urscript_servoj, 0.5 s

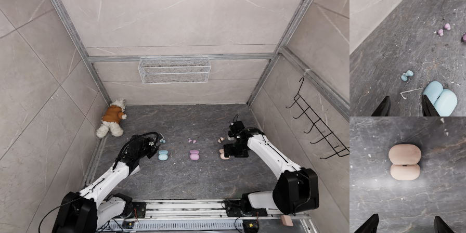R joints 9 81 59 -65 1 9, 245 -274 106, 6 -1 -100, -1 -100 0, 71. L joints -18 66 32 -3 12 34, 314 160 137, 68 -46 -57, -71 -62 -34, 39. Camera -92 46 875, 63 0 -77, -1 -100 -1
servoj([0.1498, 1.4140, 1.0361, -1.1286, 0.0261, 0.1495]) # right
rq_move(61) # right
servoj([-0.3205, 1.1457, 0.5566, -0.0441, 0.2065, 0.5895]) # left
rq_move(147) # left

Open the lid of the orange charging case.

servoj([0.1585, 1.3974, 1.0489, -1.1427, 0.0340, 0.1531]) # right
rq_move(59) # right
